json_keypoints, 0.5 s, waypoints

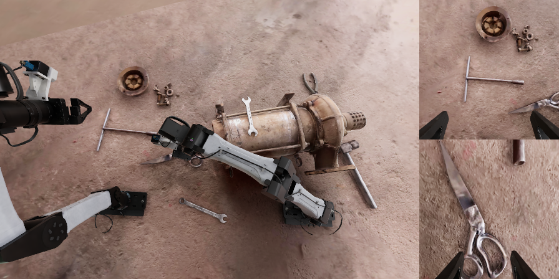R 218 144 88, 5 37 -93, 99 -12 0, 56. L 277 427 313, 48 0 -88, 0 -100 0, 95. Camera 82 3 774, 25 3 -97, 5 -100 -2
{"right": {"points": [212.3, 99.4, 199.2, 180.5, 148.7, 87.9, 255.5, 139.5, 88.0]}, "left": {"points": [219.4, 426.6, 418.2, 276.9, 369.8, 312.6, 276.7, 484.4, 313.0]}}

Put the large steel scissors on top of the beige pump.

{"right": {"points": [202.1, 116.7, 172.0, 163.6, 163.2, 61.6, 239.4, 162.7, 60.9]}, "left": {"points": [219.4, 426.6, 418.2, 276.8, 369.7, 312.6, 276.7, 484.3, 313.0]}}
